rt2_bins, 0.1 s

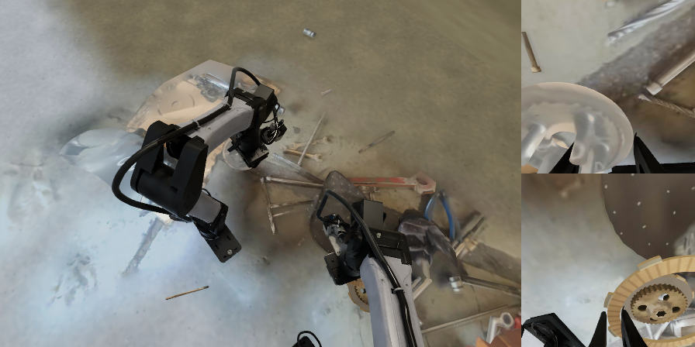R 190 -68 95, -3 -4 -100, 95 -33 -2, 12. L 200 315 76, -1 -1 -100, -7 -100 1, 47. Camera 0 0 812, 24 32 -92, 79 -61 0

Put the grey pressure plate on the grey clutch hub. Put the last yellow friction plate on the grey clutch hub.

0 130 118 128 128 129 121 255 131 117 128 128 128 114 173
